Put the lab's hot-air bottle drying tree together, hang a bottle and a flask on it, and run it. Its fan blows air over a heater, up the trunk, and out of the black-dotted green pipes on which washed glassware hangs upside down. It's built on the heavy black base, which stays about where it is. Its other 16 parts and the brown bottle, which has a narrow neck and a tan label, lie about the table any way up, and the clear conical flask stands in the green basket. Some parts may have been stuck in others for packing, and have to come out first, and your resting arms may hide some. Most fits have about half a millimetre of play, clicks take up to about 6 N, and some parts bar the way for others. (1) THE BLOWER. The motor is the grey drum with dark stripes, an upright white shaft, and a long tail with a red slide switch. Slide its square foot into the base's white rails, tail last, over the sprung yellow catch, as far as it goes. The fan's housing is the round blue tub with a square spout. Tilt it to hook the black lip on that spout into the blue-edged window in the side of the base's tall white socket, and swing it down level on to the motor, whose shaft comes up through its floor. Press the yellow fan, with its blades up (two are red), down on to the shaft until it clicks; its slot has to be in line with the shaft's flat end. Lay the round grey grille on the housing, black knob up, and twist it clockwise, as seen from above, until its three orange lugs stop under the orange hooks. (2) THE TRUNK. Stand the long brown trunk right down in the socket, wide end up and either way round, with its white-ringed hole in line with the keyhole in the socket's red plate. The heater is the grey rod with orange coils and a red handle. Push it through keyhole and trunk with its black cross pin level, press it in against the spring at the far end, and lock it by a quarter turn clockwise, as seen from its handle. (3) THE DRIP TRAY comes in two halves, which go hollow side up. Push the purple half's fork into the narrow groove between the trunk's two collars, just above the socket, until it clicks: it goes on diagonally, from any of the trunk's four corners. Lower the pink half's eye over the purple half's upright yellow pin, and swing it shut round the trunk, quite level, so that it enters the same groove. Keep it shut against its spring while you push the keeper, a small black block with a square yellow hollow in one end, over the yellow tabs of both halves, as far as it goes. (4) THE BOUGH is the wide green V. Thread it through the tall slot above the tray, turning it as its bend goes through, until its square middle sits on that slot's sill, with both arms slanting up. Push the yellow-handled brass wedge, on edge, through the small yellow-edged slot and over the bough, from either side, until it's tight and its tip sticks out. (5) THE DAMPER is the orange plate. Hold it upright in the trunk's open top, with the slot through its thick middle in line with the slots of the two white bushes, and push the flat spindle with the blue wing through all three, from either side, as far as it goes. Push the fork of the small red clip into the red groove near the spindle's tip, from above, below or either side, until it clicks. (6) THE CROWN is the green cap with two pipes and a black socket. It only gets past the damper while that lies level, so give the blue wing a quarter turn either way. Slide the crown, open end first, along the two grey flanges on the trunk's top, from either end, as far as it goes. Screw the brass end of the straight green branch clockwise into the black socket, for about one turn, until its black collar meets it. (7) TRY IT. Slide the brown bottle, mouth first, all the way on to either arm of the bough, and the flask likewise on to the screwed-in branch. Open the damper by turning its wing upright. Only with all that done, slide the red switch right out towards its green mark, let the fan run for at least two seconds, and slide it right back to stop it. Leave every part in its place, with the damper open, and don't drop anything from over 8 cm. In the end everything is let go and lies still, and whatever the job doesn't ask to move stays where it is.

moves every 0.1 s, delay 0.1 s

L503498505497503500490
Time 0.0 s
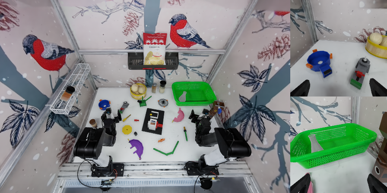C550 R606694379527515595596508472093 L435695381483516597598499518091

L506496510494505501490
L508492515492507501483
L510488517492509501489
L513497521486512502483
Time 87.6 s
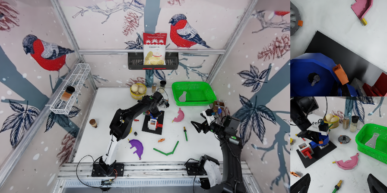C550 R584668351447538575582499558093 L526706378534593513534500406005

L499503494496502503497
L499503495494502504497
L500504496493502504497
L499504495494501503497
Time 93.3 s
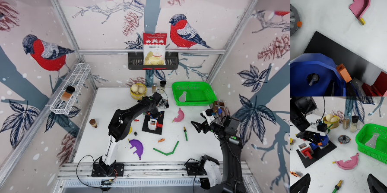C550 R584668351447538575582499558093 L526706377536592514532501405017

L499503499
L499503499
L499503499
L499504499502499501500
L499505499506499502500
L499505498509499503500
L501498500511499503500
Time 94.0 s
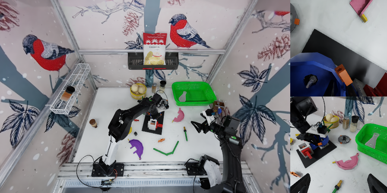C550 R584668351447538575582499558093 L525711376533593515532504405017

L502492504513498501500
L501494503513498502500
L499497503513498502500
L499498503513497503500
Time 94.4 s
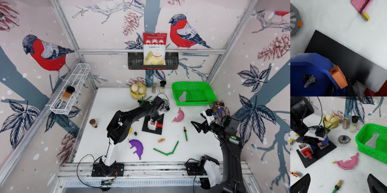C550 R584668351447538575582499558093 L526709376532591527532517407017

L499499502509498502500
L499500501505498502500
L498501500
L497501499
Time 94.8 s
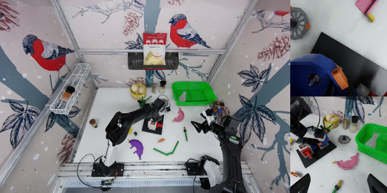C550 R584668351447538575582499558093 L526709377530589534532524408017

L498501498
L498501498
L498500498
L498500498
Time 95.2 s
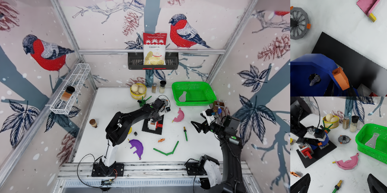C550 R584668351447538575582499558093 L526709377530589535532525409017

L498500497
L498500497
L499500497
L499501498
L499501498
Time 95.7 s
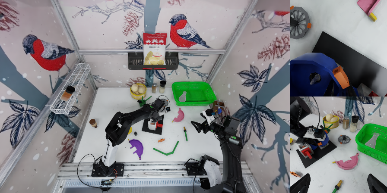C550 R584668351447538575582499558093 L526709377529589536533526409017

L499501498499500500484
L499501498499500500484
hold
L501501498
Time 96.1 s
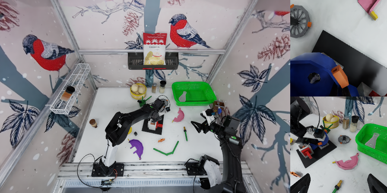C550 R584668351447538575582499558093 L525709377529589536533526409005

L501501498
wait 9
L501498499497502501497
L501496499495503501497
L501494499493503502497
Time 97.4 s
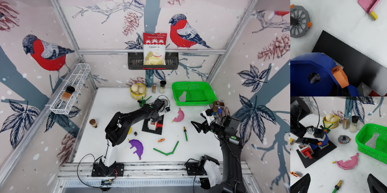C550 R584668351447538575582499558093 L525708377530589534533524409005

L501495499492503503497
L501500499491502504497
L500505499490502504497
L500507499489501504497
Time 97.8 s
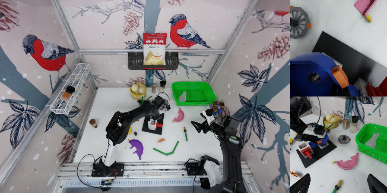C550 R584668351447538575582499558093 L525706377528592527531517407005

L500506499489501504497
L501505499492501503497
L500505499495501502497
L500504499497501501497
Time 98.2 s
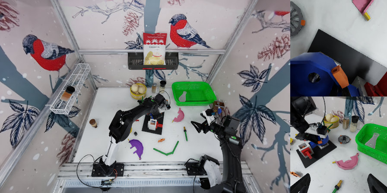C550 R584668351447538575582499558093 L525706377527594521531512406005

L501504499498501501497
L501504499498501502497
L501504499
L501503499
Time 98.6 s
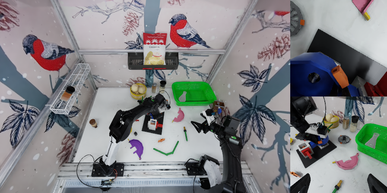C550 R584668351447538575582499558093 L525706377526594520531511406005

L501503499
L500503499
L500503499
L500502500
L500502500
L500502500
L500502500
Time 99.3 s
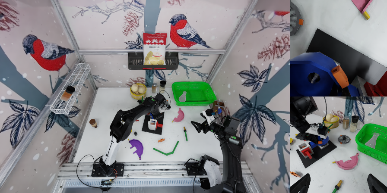C550 R584668351447538575582499558093 L525707377526595519530510405004

L500502500
L500502500
L500502500
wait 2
L500502499498500500497
L500503499496500501497
L500503499495500501497
L500502498494500501497
L500500498494500501497
L500499498494500500497
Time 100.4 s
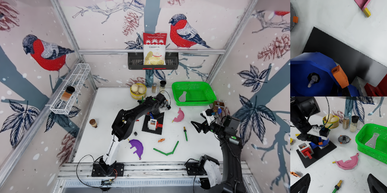C550 R584668351447538575582499558093 L525709377523596515530507405004

L500499498493500500497
L500500498493500499497
L500500498493500499497
L500501498493500499497
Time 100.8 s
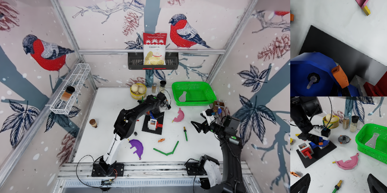C550 R584668351447538575582499558093 L525709377521597510530503405004

L500501498494500499497
L500501498495500499497
L500501498497500499497
L500501498
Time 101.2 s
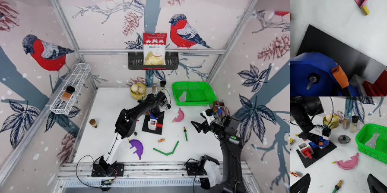C550 R584668351447538575582499558093 L525708377521598506530500405004

L500502498
L500501498
L500502498
L500502498
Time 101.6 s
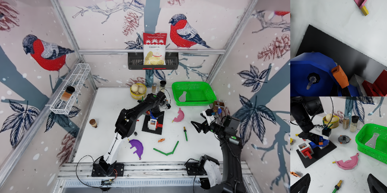C550 R584668351447538575582499558093 L525708377522597506530499405004

L500502498
L500502498
L500502498
L500502498
L500502498
L500501499
L501500499
L501501499500500500514
L501501500500500500511
L500500500500500500508
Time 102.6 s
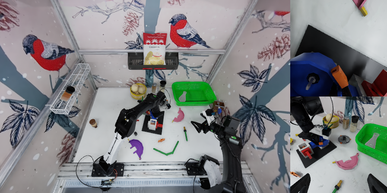C550 R584668351447538575582499558093 L526709376523597503529496405016

L498499505503500502500
L498499504503500502500
L498499505503500502500
L496492504503499502500
L495485503503500502500
L492471502
L488456501
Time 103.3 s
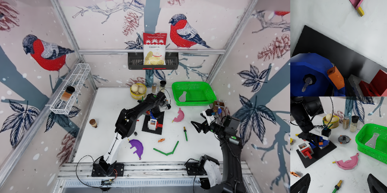C550 R584668351447538575582499558093 L525706376522598503530496405015

L490460502
L492470502
L493481504503500499500
L496483509505500499500
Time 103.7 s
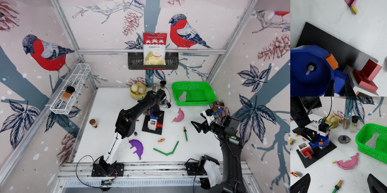C550 R584668351447538575582499558093 L524702373520598498530492405015

L498483513507499498500
L499483515508499497500
L499485514508500498500
L499486511507500498500
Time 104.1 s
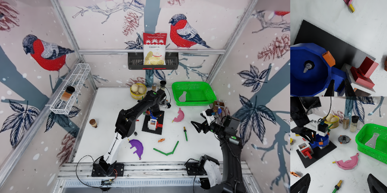C550 R584668351447538575582499558093 L523701373520598499529493405015

L499487510507500498500
L500488508505499498500
L499490506504499498500
L498495503
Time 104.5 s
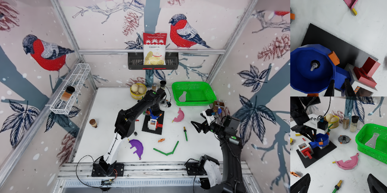C550 R584668351447538575582499558093 L524698375521598504529497404015

L499500501
L499503499
L499504498
L499504497
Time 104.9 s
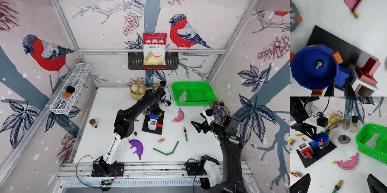C550 R584668351447538575582499558093 L524697376522597505529499404015

L499503498
L499503498
L500502498
hold
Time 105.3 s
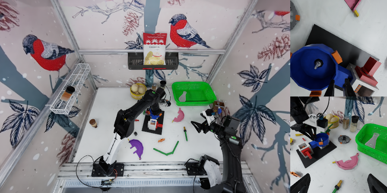C550 R584668351447538575582499558093 L523698375522598505529498404015

hold
hold
hold
L493494497499501501523
L485488494499502502523
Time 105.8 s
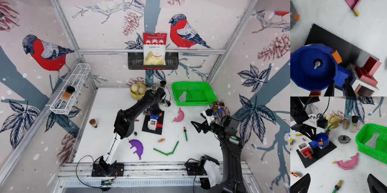C550 R584668351447538575582499558093 L523698375522598505529498404031

L475480489499503503536
L467475486500504504524
L461477484500505505535
L457482483499506506524
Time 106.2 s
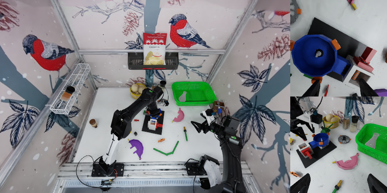C550 R584668351447538575582499558093 L514690372520598505527499404077

L462490485499506506513
L460497484498507507505
L459501483499508507505
L458503483499508507500
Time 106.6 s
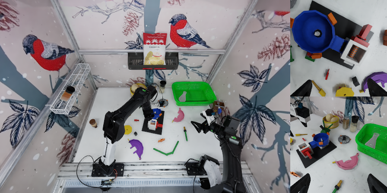C550 R584668351447538575582499558093 L503688367516599503523499403088

L457501484500508507500
L458500486500508506500
L460501487500508506500
L460506487500508506500
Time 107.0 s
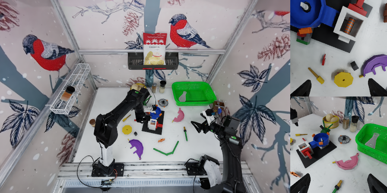C550 R584668351447538575582499558093 L488688361510600501518499402088

L459511486500508506500
L461514487500508506500
L465520490500508505500
L470526493501508504500
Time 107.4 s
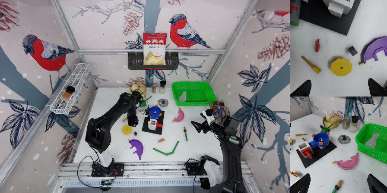C550 R584668351447538575582499558093 L476692357505600500513499401088

L474529494501507504500
L483522499501506503500
L488518503502505502500
L491516503502505501500
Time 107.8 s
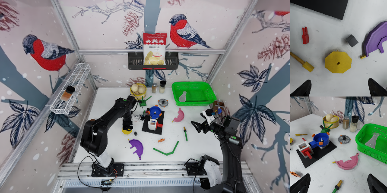C550 R584668351447538575582499558093 L470699354502600499509499400088

L489517500501504502500
L490515500501503502500
L492512501501503502500
L493510501
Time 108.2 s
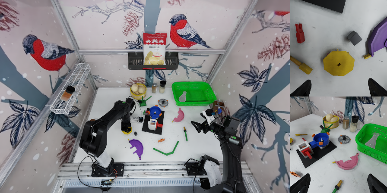C550 R584668351447538575582499558093 L467705353501600500507500400088

L494509501
L494509500
L494509499
L494508499
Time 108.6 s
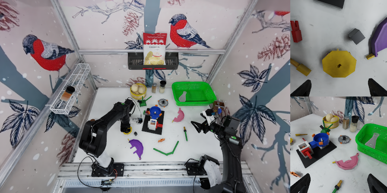C550 R584668351447538575582499558093 L465707353500600500506500400088

L495506500
L497503500
L498502500
L498502499
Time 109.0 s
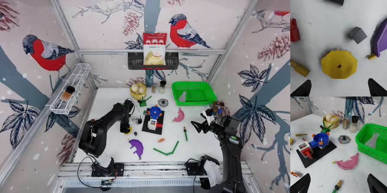C550 R584668351447538575582499558093 L465708353501600501506501400088

L497502499
L497502498
L498502498
L498502498
L499501499
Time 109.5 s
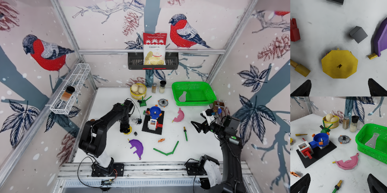C550 R584668351447538575582499558093 L464708353500600501505501400088

L499501499
L499501498
L499501498
L500501498
L500501498
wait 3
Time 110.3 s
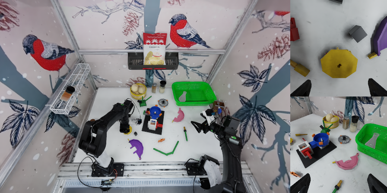C550 R584668351447538575582499558093 L464708353500600500505500400088

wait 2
L500511501
L500518501
L500521502
L501520505
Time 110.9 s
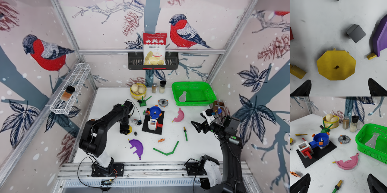C550 R584668351447538575582499558093 L463712351499600497505497400088

L502516508503500499500
L502514508503500499500
L502512508
L502511508
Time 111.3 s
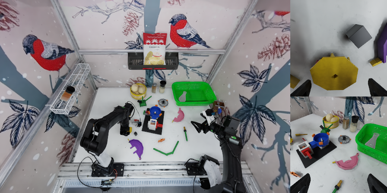C550 R584668351447538575582499558093 L464716351499600498505498400088

L501511507
L501512506
L501511506
L501508506
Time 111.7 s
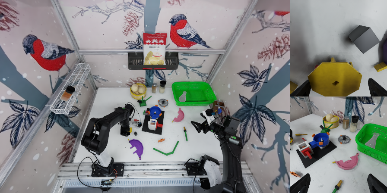C550 R584668351447538575582499558093 L464719352499600498505498400088

L501505506
L501503505
L501503505
L500503504
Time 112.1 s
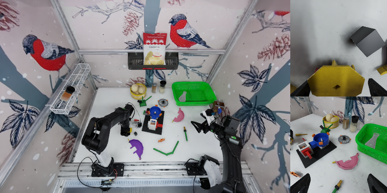C550 R584668351447538575582499558093 L464720352499600499505499400088

L500502503
L500501502
hold
hold
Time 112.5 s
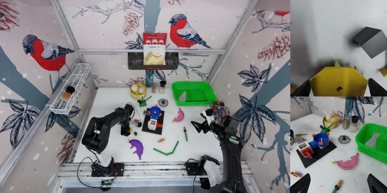C550 R584668351447538575582499558093 L464720353500600500505500400088

hold
hold
L500500500500500500460
L500500500500500500460
